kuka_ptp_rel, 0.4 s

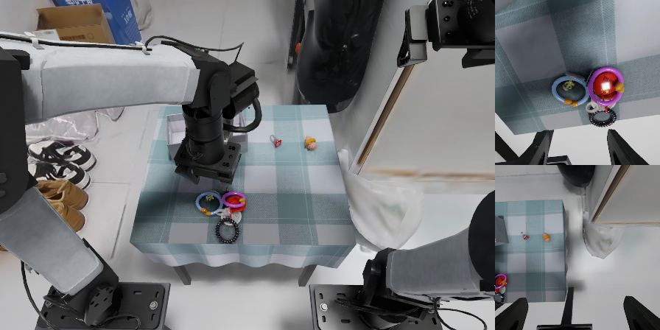R joints -14 77 99 -85 -5 -12, 271 -283 321, 46 -2 -89, -1 -100 1, 92. L joints -39 94 66 -64 0 -27, 210 57 91, -3 2 -100, -22 -97 -2, 56. Camera -107 -19 571, 60 1 -80, 1 -100 0

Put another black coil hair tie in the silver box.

L: PTP_REL {A1 -8.69, A2 -3.37, A3 -4.79, A4 1.08, A5 -0.17, A6 -8.88}
L: GRIP(65.4)
